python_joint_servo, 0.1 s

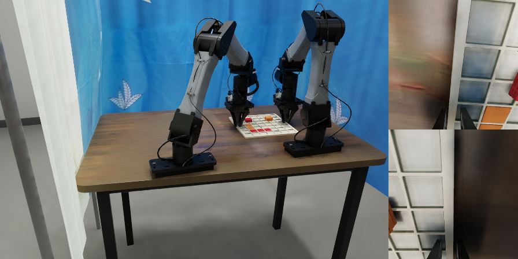R joints -9 95 48 -46 1 -5, 242 -270 18, -4 -1 -100, -7 -100 1, 17. L joints -48 122 86 -55 0 -49, 259 -61 18, -1 1 -100, 1 -100 -1, 17. Camera -798 414 482, 89 -24 -39, -27 -96 0
right.servo_j([-0.156, 1.651, 0.842, -0.796, 0.009, -0.084])
right.gripper.move(0.017)
left.servo_j([-0.843, 2.125, 1.495, -0.953, 0.000, -0.858])
left.gripper.move(0.017)

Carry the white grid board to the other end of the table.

right.servo_j([-0.155, 1.567, 0.931, -0.912, 0.003, -0.107])
right.gripper.move(0.029)
left.servo_j([-0.844, 2.076, 1.593, -1.064, -0.002, -0.800])
left.gripper.move(0.029)
